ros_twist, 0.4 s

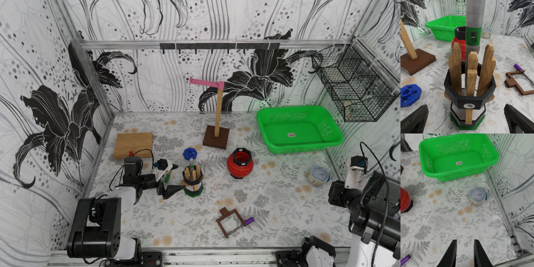R 160 -362 282, 72 -20 -67, -26 -97 1, 23. L 278 157 129, 29 -92 -26, -95 -31 2, 91. Camera -143 68 919, 63 0 -78, -1 -100 0

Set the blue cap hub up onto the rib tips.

right_twist: {linear: {x: 0.000, y: 0.000, z: 0.000}, angular: {x: 0.00, y: 0.00, z: 0.00}}
right_gripper: {position: 0.023}
left_twist: {linear: {x: 0.109, y: 0.041, z: -0.004}, angular: {x: 0.26, y: 0.06, z: 0.21}}
left_gripper: {position: 0.084}
